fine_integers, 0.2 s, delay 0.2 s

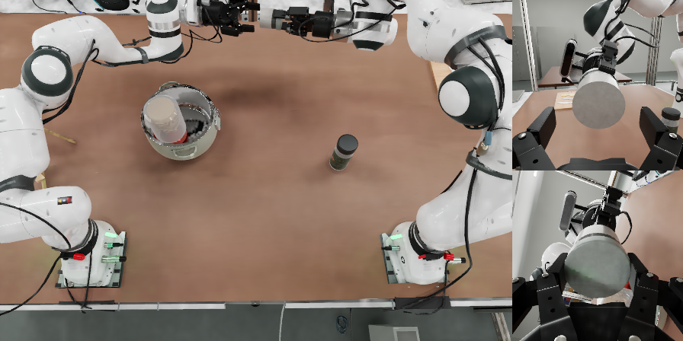R 627 -69 341, 19 98 -6, 31 -11 -94, 62. L 641 -8 334, -19 -98 6, -98 19 -1, 88. Camera -223 -5 1148, 39 0 -92, 0 -100 0
62700,-6896,34070,-16377,-1097,-4042,6155,64107,-819,33441,10227,-12519,10921,8756

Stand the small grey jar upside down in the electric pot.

62706,-6926,34273,-16392,-1089,-4035,2172,64116,-811,33424,10224,-12517,10926,8800
